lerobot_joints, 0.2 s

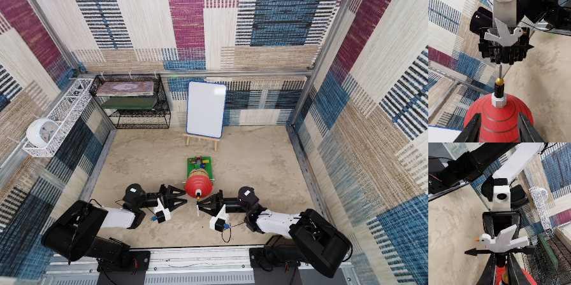R joints 41 74 15 56 -49 -63, 155 -10 182, 1 100 -2, 49 1 87, 9. L joints -22 86 13 73 64 63, 200 61 164, 6 -100 1, -46 -3 -89, 41. Camera -107 -65 902, 62 -1 -78, -2 -100 -1
{"right_j1.pos": 40.8, "right_j2.pos": 73.9, "right_j3.pos": 15.2, "right_j4.pos": 56.4, "right_j5.pos": -48.6, "right_j6.pos": -63.4, "right_grip.pos": 10, "left_j1.pos": -22.0, "left_j2.pos": 85.6, "left_j3.pos": 13.3, "left_j4.pos": 72.9, "left_j5.pos": 64.5, "left_j6.pos": 62.9, "left_grip.pos": 45}

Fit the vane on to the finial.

{"right_j1.pos": 40.3, "right_j2.pos": 75.7, "right_j3.pos": 15.5, "right_j4.pos": 61.0, "right_j5.pos": -50.8, "right_j6.pos": -63.0, "right_grip.pos": 0, "left_j1.pos": -22.0, "left_j2.pos": 85.6, "left_j3.pos": 13.3, "left_j4.pos": 72.9, "left_j5.pos": 64.5, "left_j6.pos": 62.9, "left_grip.pos": 45}
